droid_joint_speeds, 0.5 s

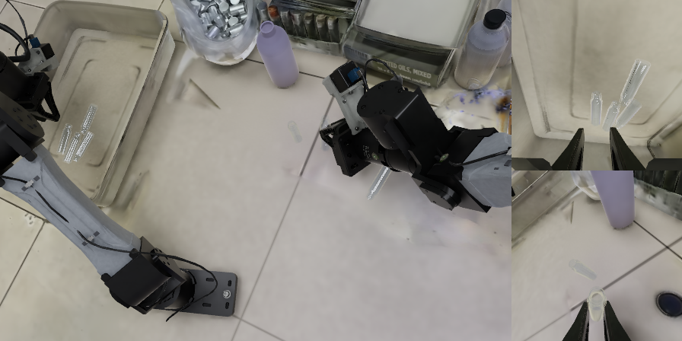R joints 53 101 45 22 -6 22, 260 63 70, 41 71 -57, 65 -67 -36, 16. L joints 43 137 125 -86 -6 43, 304 617 72, -18 -1 -98, -1 -100 2, 28. Camera -8 -12 696, 30 28 -91, 10 -96 -26

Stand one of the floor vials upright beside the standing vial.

[0.06, 0.39, -0.13, 0.87, 0.10, -0.42, 1.00, 0.00, 0.00, 0.01, -0.01, 0.02, -0.01, 0.70]
